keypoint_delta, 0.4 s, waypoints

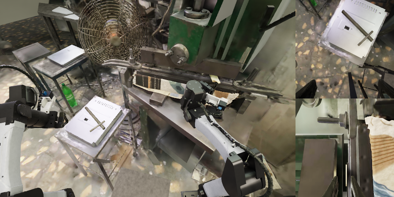R 308 486 529, 82 -2 57, 1 100 1, 21. L -410 554 378, -1 88 48, 100 0 1, 93. Camera 863, -1 73 68, 100 1 0

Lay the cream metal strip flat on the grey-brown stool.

R509502519496505505496496504 L500500500
